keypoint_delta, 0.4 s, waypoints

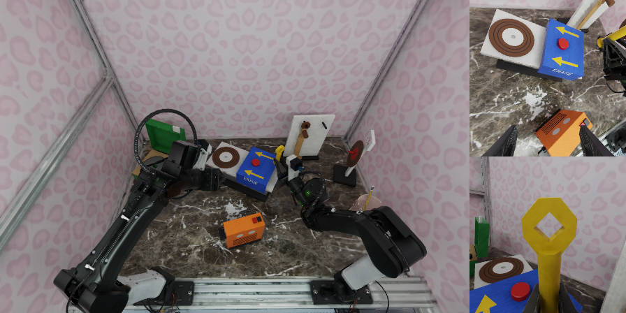R 166 638 507, -48 -17 86, 88 -10 46, 17. L -67 589 394, 47 71 52, 88 -35 -32, 64. Camera 887, 0 77 64, 100 0 0

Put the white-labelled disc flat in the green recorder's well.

R538506538550496528523499506 L480527511520467512509511488
